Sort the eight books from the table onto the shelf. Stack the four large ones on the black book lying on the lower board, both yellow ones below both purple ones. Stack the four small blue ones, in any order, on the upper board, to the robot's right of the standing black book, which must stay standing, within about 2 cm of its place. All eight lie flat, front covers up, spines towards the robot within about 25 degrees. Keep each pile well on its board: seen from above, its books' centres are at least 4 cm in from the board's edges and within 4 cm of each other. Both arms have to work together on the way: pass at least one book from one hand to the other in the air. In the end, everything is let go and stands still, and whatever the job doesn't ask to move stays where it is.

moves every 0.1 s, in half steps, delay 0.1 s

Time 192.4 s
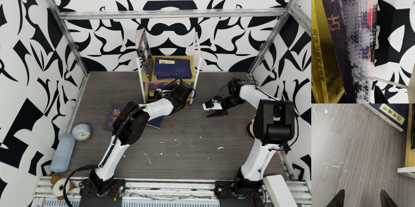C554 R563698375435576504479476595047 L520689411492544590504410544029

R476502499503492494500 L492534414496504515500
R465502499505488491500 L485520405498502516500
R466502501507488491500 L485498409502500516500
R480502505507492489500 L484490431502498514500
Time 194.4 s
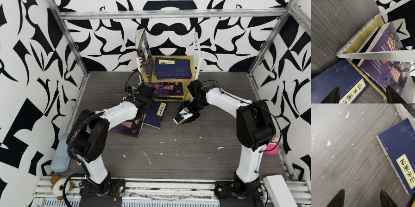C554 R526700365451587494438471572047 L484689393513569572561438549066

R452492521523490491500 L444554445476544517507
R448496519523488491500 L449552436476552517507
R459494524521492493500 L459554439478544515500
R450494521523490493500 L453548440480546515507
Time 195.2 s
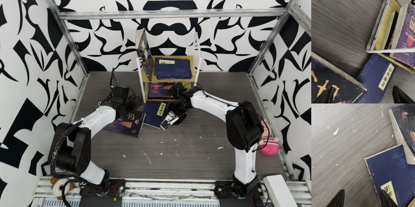C554 R508700361457590496424466556047 L464692383527577558583451527083

R426494518530486496500 L451562426476564528500
R424494519530486496500 L452562432472562530500
R422494517530486498500 L453560438470560532500
R421494515530486498500 L454554446468558531500
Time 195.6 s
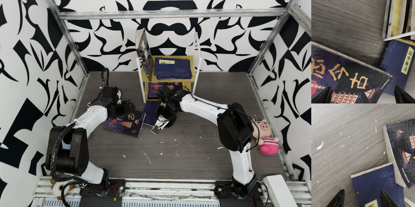C554 R496702358459591499419464545047 L455696377528584546594465507086

R423494513530486498500 L453554452466558531500
R423494511530486500500 L452554446463556527500
R420492509531486502500 L450552442461556526500
R428492508529488502500 L449548436459556524500
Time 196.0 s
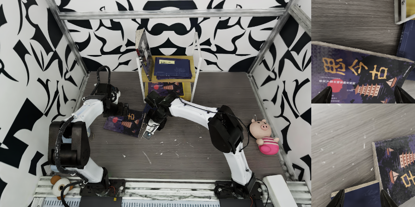C554 R484703354460592502414462535047 L447698375524591533597480487086

R433490511527490502500 L449546436456556520500
R439490510525492503500 L450542430456558516500
R443488512525492503500 L454540428455556512500
R458488516523494503500 L468536432461544507500
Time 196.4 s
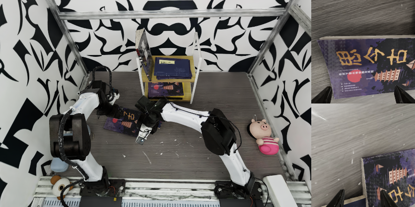C554 R476704351461592505412461527047 L439699372519597518593488466086

R471486522519498503500 L477532435462540503500
R482486529517500504500 L481530438464536501500
R486484532515502504500 L480526442464532499500
R486484530515502506500 L482526446465528499500
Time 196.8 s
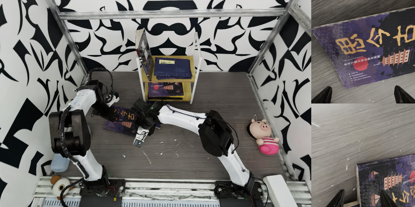C554 R474704350461592506411461525047 L435700368517598508587489451086

R486484530515502504500 L484526446465526497500
R486486530515502504500 L488524445467524494500
R487486526513502504500 L489524447467522494500
R492492517508502503500 L489522447469520494500
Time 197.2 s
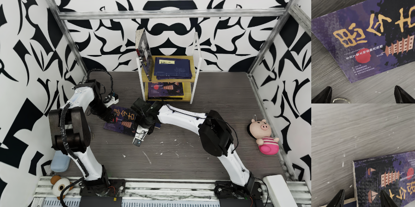C554 R473703352460591510412458523047 L432700366516599500581487443086

R497496510 L493522452471516494500
R501498506 L500524454473512494500
L502524459475506493500
L505524461475504493500
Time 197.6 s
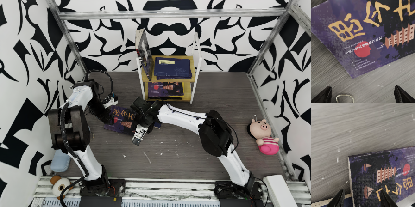C554 R472703353459590513412457523047 L431699365516599497578486439086

L505524463475502493500
L505524463477502493500
L504520467479500495500
L505510475487500496500
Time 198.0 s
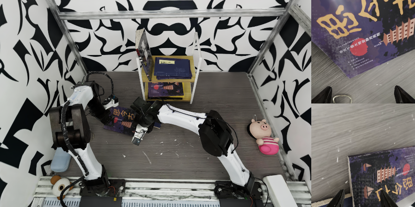C554 R472703353459590513412457523047 L430702362517598490577480439086

L506504483492500497500
L505504491
L503504495
L504504497
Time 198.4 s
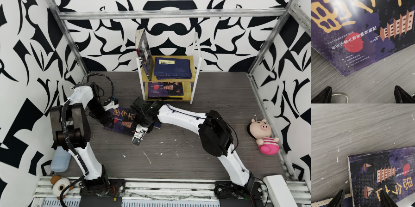C554 R472703353459590513412457523047 L431702360518597486577478440086

hold
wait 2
R492524501 L496526503
R484548504498498500500 L488550504
R484558504 L487558506
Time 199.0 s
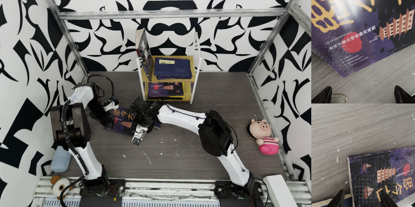C554 R472705354459591512412458523047 L431705359518597484576476440086

R490554503 L488552512
R492532501 L493534519508500501500
R496522499 L495526519510500501500
R499524496 L496522515508500501500
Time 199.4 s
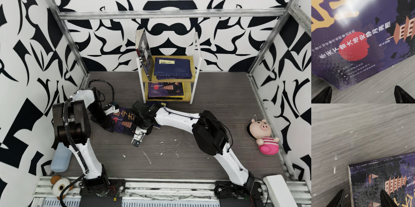C554 R470711355459590513412457522047 L430712359519597484577475441086

R505530493498498498500 L497522508504500501500
R514544486493498491500 L499520506
R524558481490498485500 L501518504500500500500
R523560479490500485500 L506516499
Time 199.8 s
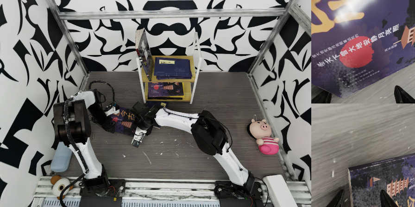C554 R470714354460591512412458522047 L430714359519597484577475441086

R520556481490500485500 L512518496498500500500
R510552484490500487500 L519518493498500498500
R500550488492498489500 L525516490
R498546486493498491500 L531516488497500494500
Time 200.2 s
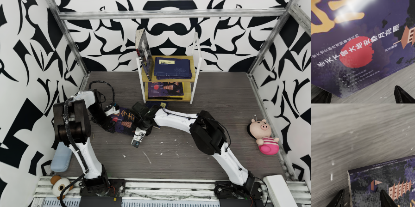C554 R469714356459590512412457522047 L430714359519597484577476441086

R496544484493498493500 L536516485495500493500
R490536485495498497500 L540514480492500489500
R484532486496498499500 L543514478490500487500
R482530486498496502500 L543512476490502485500
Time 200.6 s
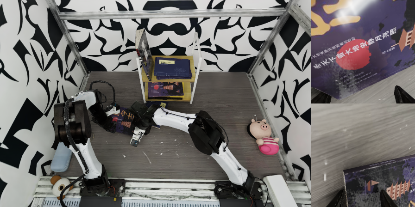C554 R468714356460591512412458522047 L431714359518597485578477442086

R478526487 L545512476490502483500
R474520489501496506500 L547510473490504483500
R470516490501496510500 L547510473489504481500
R466512491504496512500 L549508473489504481500
R465506493504496514500 L551508473489504479500
R463504493504496514500 L551508473489504479500
R463504493504496514500 L550508471489504479500
R463504493504496514500 L550508471489504479500
R463506493504496514500 L551508473489504479500
R463504493504496514500 L551508473489504479500
R463504493504496514500 L551508473489504479500
R463504493504496514500 L551508473489504479500
R463506493504496514500 L551508473489504479500
R463504493504496514500 L551508473489504479500
R458484492497494519500 L551498475493504481500
R454464490489494524500 L551486477500504482500
R452444487482492529500 L552476481504506483500
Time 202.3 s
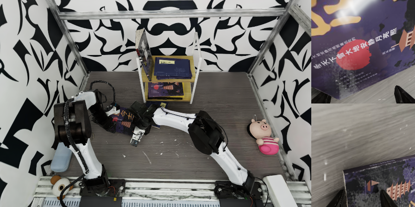C554 R468714356460591511412459523047 L431714359518597486578477442086

R447424485477492536500 L550466485506506483500
R450410487469496539500 L551454489512506484500
R450400491465498541500 L551444491516508488500
R458398490459500542500 L555442490521508491500
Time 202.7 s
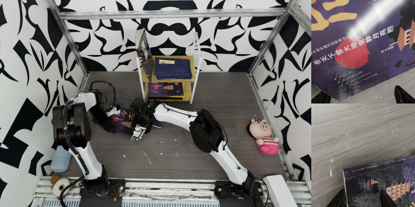C554 R470708355456590495414460532047 L432709358517598492577482439087

R462402487459502542500 L559444492522508495500
R465408483457502542500 L561450491520508497500
R467408480458504544500 L562452493520506497500
R469404482458504546500 L564456495520504497500
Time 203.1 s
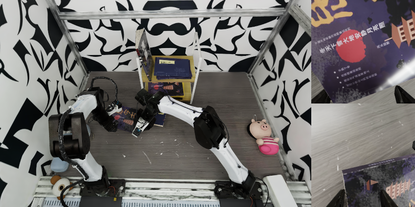C554 R473703354450584480418463544047 L436703358512599502576492436087

R471402484458506546500 L564456497522502497500
R478398485460506546500 L566456499522498497500
R482396484460506548500 L569458501522496495500
R486394484460506548500 L571460502521496493500
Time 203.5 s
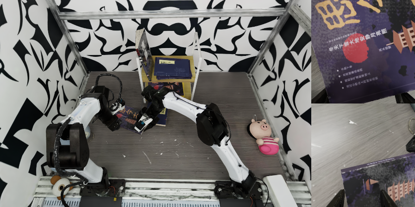C554 R476700353443574465425469558047 L440697359504599513577505436087

R488384484460506550500 L572462506523494491500
R486378484461504552500 L571460516526494484500
R483372482459502554500 L570456527528496480500
R480374485463498554500 L564456540537496473495
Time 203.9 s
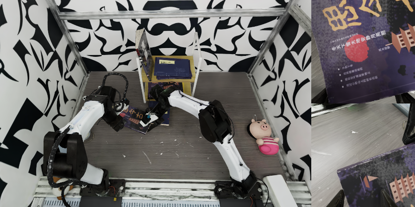C554 R482698353434560455433479571047 L445693359502597522579513439087

R478378485465496553500 L563454550544498468495
R475392483472496546500 L557458547552504465491
R471406482479494539500 L553456547555508462494
R469422482486494532500 L546462542554516466504
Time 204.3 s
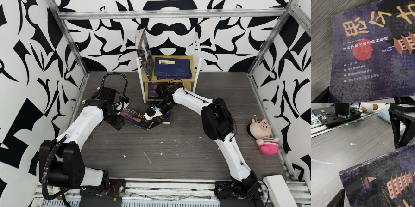C554 R483693354428549451436482575047 L446691361505593536581518444080

R471434484492494527500 L542462541550524471500
R475450483495496521500 L538464539539534487500
R481462482494496515500 L527468535526542500500
R495466477493496511500 L524468541524550513500
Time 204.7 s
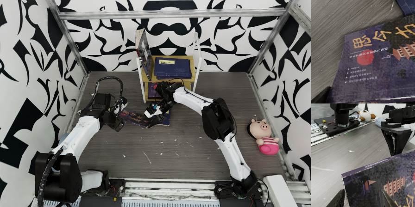C554 R482690354426544449437480575047 L446691363512587548577522440086

R510468468491496509500 L522466545523554519500
R518466467491496509500 L527462549525558519500
R526458468493496507500 L527458549527556520500
R529444476497496508500 L528460543527554518491
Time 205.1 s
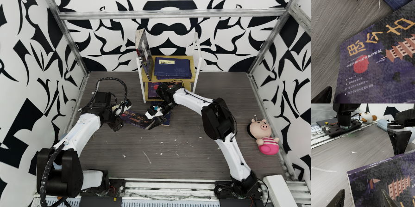C554 R483691351427542447436482575047 L449691365517588545557529423086

R535438477497498508500 L531462536527554518491
R537442479495500507500 L533466532527552518482
R538450481495500505500 L532468528527552518487
R530456482494500503500 L532470526527552517481
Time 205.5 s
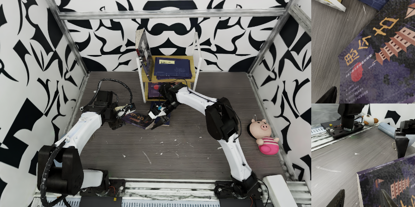C554 R487687351426542448436479574047 L452691365520587544533536413066

R524460481492500503500 L528472524525552517487
R517462479492500503500 L527474520525554517480
R513464480492498503500 L525476517525554517487
R509464481492498503500 L524476515524554515481
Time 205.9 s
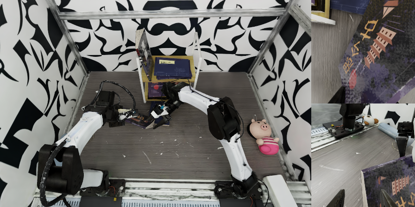C554 R489687351426542447436480574047 L455692364524587542507542410041

R510464483494500503500 L522480511524554515487
R506464485495500505500 L519482505522554513492
R506464485495500505500 L517484504522554513500
R506468487494500503500 L514488498520554513487
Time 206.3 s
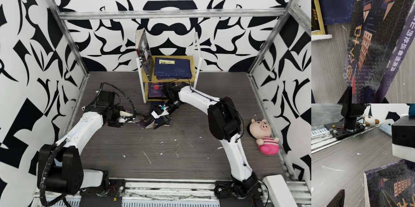C554 R490685350426541447436480574046 L457691363528587541480547414029

R507478489 L512492496520554513487
R505492493 L506490501515534508477
R501502496 L503488508512516502483
R502506498 L501486510510506499491
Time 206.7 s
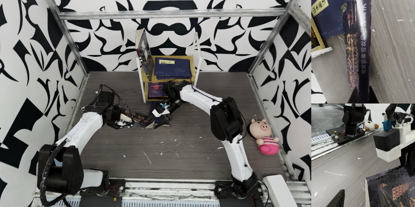C554 R490682348426539446436481574046 L458692362532586539463550422009

R500504500 L501490506506504499492
L501490506506502499492
L501490506506502499492
L501490506506502501492
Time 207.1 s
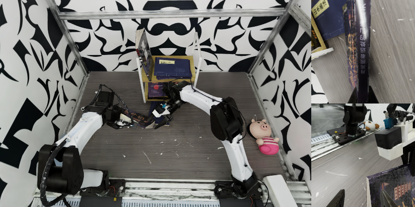C554 R490682348426539446436482574046 L457692362532586539462550422009

L501490506506502499492
L501490506506502499492
L501490506506500499492
L501490506
L501492506
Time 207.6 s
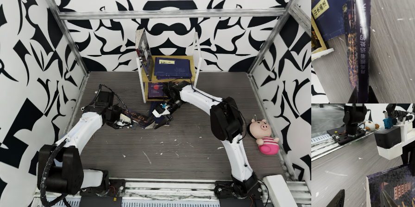C554 R490682348426539446436482574046 L457692362532586539461550423009

L501492506
L501492508
L501494508
L501494508
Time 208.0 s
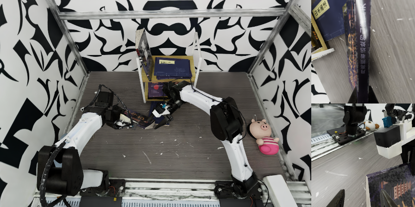C554 R490682348426539446436482574046 L457691362532586540461551423009

L501494508
L501496506
L501496504
L501496504
hold
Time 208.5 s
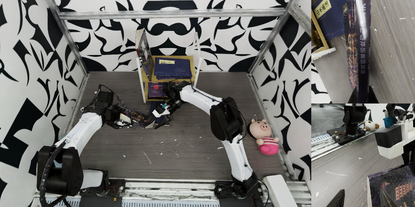C554 R490682348426539446436481574046 L458691363533585541461552424009

hold
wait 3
R520486487 L499482492496500501492
R541470472 L498462484492502501492
R563454459 L497432490496500503492
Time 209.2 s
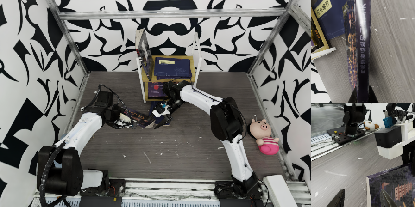C554 R492681347425539446436480574046 L457690362533586540462551423009

R574444453497500496500 L496410501500498502492
R563472473492506485500 L502432500508494503492
R551508491486514474500 L507466495513492506492
R540536500483516468500 L510496484511490507492
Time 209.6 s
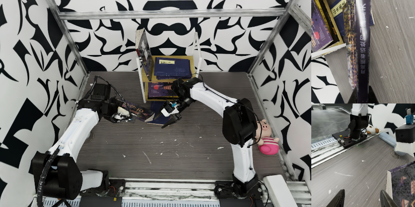C554 R500672345424541449438478575046 L458676364531583547463556426009

R537544505481520466500 L510508486509490505492
R534536509486520470500 L503508495511490505492
R534530509488520471500 L502504502512490502492
R542532514487526467495 L510498499520488501492
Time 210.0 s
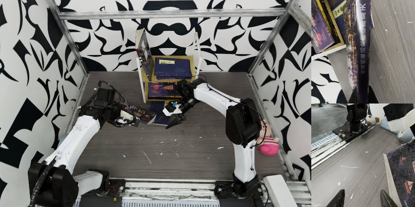C554 R505677347426548453443492582046 L460678361529581551464558427009

R551538517485532464495 L517496494528484500492
R558544522482538460495 L523494493532484498492
R558544524482542460500 L522488501536482495492
R558546524482544460500 L518482514537480491492
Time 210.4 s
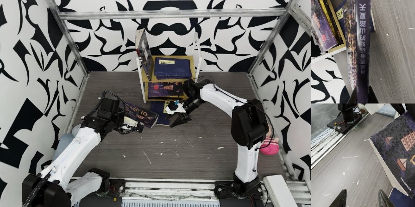C554 R513681351427557462457505590040 L465679356528575560466566433009

R558546524482544460500 L519480520539478489492
R558544524483546462500 L522474529541478488492
R558544524483548464500 L529468536543480488492
R560544522483550466500 L532462544544480486492
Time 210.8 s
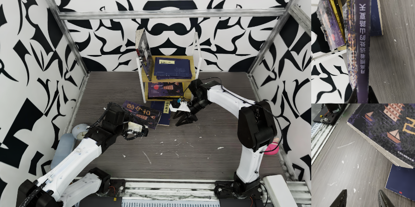C554 R521687354430567473480518596040 L470679356527564572472576442009

R560542522485550468500 L535458546546478484492
R560540524486552470495 L539454549546478482492
R560540524486552472495 L541454549546476482492
R562538522486552474500 L547452550546476480492
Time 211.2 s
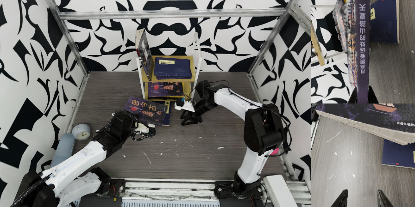C554 R530691358435575485506525597036 L477678359527551582478586454009

R562538522488554473500 L553450549548474479492
R561536520489554475500 L557452545547474477492
R561534520491554477500 L558454538547472473492
R561534520491556479500 L556462529545472472492
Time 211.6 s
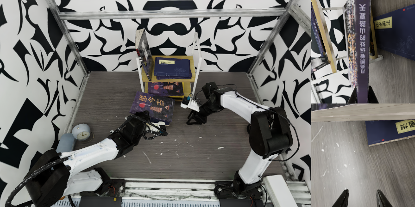C554 R539695361441581496533529590036 L489678364525537590483593466009

R563534518491556479500 L557468520542472470492
R544526514494542485500 L532464516535474473492
R544524512494540487495 L523466509530476472492
R542522510496540486495 L519464503528476472492
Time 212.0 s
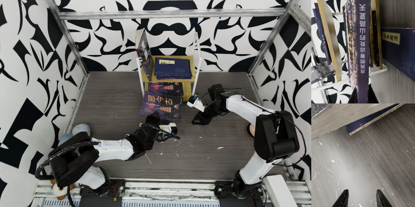C554 R547698362448585505554529579034 L499680364522525594489597477009

R541522506496536488500 L518472501525478474492
R533518506497528490500 L518484498520482481492
R525516505499520492500 L512482500516486482492
R520516501499516494500 L508480501514486484492
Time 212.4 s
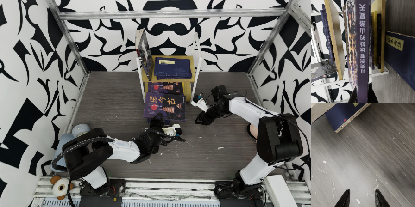C554 R551700363452587510566528570032 L503682362519519596494598482009

R518514498499512494500 L506482501512488484492
R516512498499510496500 L508484501510490486492
R514512498499510496500 L508488501511490488492
R516512496499510496500 L508490503509490489492
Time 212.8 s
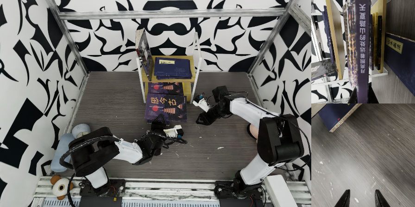C554 R553700363453588511569528567032 L504683361518517597496599484009

R516514496499510496500 L508490501509492489492
R512512498499508496500 L506486503509492489492
R510510499499506496500 L503482504509492489492
R508510499 L499482506509490489492
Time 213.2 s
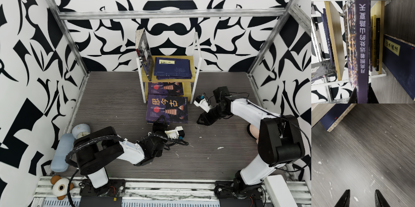C554 R554701363454588512571528565032 L505684361518516597496599484009

R508510499 L499480506507490491492
R508510499 L499482506507492491492
R506510497 L499482506507492491492
R504506497 L499486504505494493492
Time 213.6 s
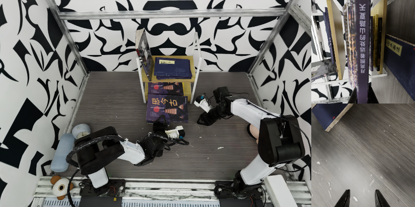C554 R554702363455589512572527564032 L505683361517514598498599486009

L498492502503494495492
L498494502
hold
hold
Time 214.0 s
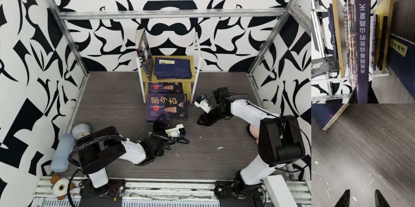C554 R555702363456589513572527564032 L505682362515512598501599488009

hold
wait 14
L507502519500504500492
L513502539500508500492
L515502565500508502492
